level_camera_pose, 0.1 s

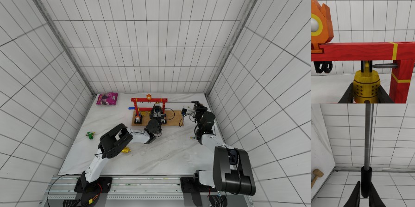R 276 568 477, 3 0 100, -1 -100 0, 13. L 7 609 488, 3 -17 99, 100 0 -3, 36. Camera 794, -1 77 64, 100 1 0
R569642369503500600499400500013 L502652372503483599600500497036

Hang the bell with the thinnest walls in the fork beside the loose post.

R568642369503500600500400500011 L502652372503483598600500497033
